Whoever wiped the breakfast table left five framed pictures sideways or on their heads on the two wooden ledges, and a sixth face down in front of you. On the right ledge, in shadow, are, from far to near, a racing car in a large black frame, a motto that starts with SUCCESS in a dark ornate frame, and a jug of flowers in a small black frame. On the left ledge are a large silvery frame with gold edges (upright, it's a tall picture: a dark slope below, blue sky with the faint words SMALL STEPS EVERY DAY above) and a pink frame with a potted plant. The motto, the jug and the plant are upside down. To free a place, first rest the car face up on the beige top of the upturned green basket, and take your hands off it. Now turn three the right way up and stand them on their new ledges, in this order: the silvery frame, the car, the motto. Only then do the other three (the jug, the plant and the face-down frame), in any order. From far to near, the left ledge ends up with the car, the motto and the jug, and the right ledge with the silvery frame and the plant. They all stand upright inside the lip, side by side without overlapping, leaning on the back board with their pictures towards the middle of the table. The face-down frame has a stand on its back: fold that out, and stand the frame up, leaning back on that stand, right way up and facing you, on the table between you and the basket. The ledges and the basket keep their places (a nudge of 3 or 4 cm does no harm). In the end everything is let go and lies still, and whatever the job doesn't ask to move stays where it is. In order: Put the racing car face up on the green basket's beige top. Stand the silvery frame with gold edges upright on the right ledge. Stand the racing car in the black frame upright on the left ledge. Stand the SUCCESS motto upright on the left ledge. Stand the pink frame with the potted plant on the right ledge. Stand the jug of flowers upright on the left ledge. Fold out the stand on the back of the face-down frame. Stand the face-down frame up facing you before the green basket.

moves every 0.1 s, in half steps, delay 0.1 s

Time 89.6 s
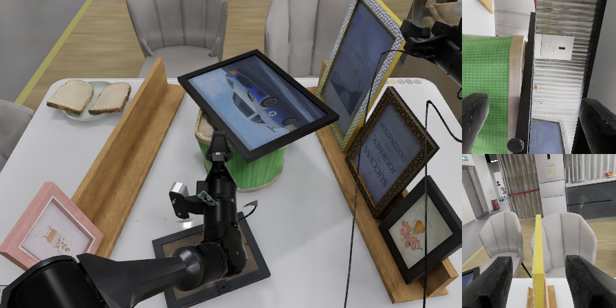C549 R587584403484504599598515515048 L493629363497499600500400499082

L497510497
L497508497
L497508497
L497508497
L497506497
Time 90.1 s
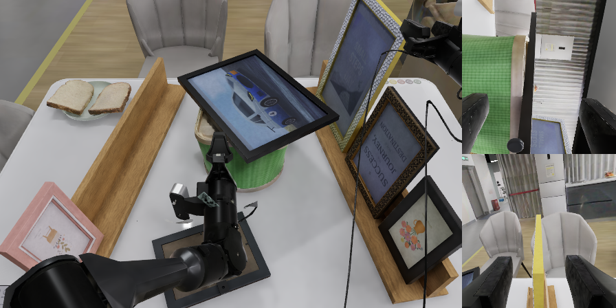C549 R587584403484504599598515515048 L493629363497498600501400498082

L496506499
L496504499
L497502501
hold
